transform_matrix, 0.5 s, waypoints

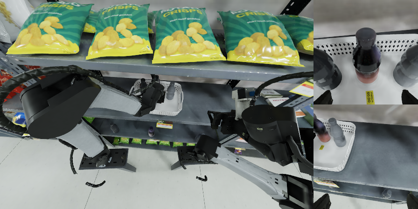R 108 -271 233, 84 1 -55, 2 -100 0, 93. L 343 -22 111, 88 -18 -44, -21 -98 -2, 82. Camera -85 -2 561, 59 -4 -81, -4 -100 2
right matrix: 0.545 0.016 0.838 0.108 0.011 -1.000 0.012 -0.271 0.838 0.003 -0.545 0.233; gripper: 0.093
left matrix: 0.429 -0.211 0.878 0.343 -0.110 -0.977 -0.181 -0.022 0.897 -0.019 -0.442 0.111; gripper: 0.082

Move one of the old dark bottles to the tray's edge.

left matrix: 0.428 -0.212 0.878 0.422 -0.104 -0.977 -0.185 -0.039 0.898 -0.012 -0.441 0.078; gripper: 0.081
